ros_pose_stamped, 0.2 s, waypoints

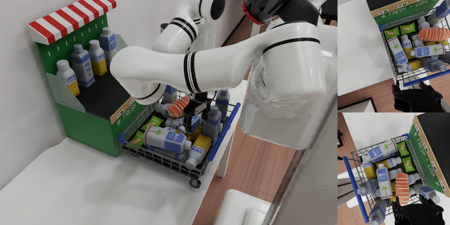R 306 -111 244, 3 2 -100, 95 -32 2, 62. L 183 102 262, -2 0 -100, -34 -94 0, 62. Camera 6 646 783, 33 -68 -65, -90 -44 0
right_pose: {position: {x: 0.3064, y: -0.1107, z: 0.2438}, orientation: {x: 0.812, y: 0.583, z: 0.016, w: 0.000}}
right_gripper: {position: 0.0620}
left_pose: {position: {x: 0.1825, y: 0.1025, z: 0.2623}, orientation: {x: 0.985, y: -0.171, z: -0.009, w: 0.000}}
left_gripper: {position: 0.0620}

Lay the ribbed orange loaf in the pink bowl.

right_pose: {position: {x: 0.3029, y: -0.1089, z: 0.2418}, orientation: {x: 0.810, y: 0.586, z: 0.003, w: 0.002}}
left_pose: {position: {x: 0.1775, y: 0.1008, z: 0.2624}, orientation: {x: 0.985, y: -0.172, z: -0.017, w: -0.003}}
